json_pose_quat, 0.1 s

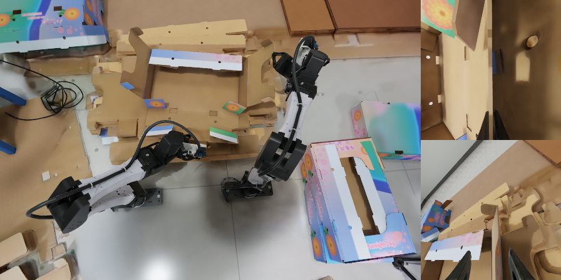R 435 -356 306, 91 20 -36, -7 -79 -61, 41. L 210 2 128, 62 -50 -61, -65 12 -75, 3. Camera -151 -29 1017, 36 -6 -93, -8 -100 3
{"right": {"position": [0.435, -0.356, 0.306], "rotation": [0.254, -0.800, 0.203, -0.503], "gripper": 0.041}, "left": {"position": [0.210, 0.002, 0.128], "rotation": [0.126, -0.510, 0.738, -0.423], "gripper": 0.003}}

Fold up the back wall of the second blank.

{"right": {"position": [0.457, -0.348, 0.271], "rotation": [0.291, -0.802, 0.214, -0.476]}, "left": {"position": [0.211, 0.003, 0.127], "rotation": [0.130, -0.514, 0.739, -0.416], "gripper": 0.000}}
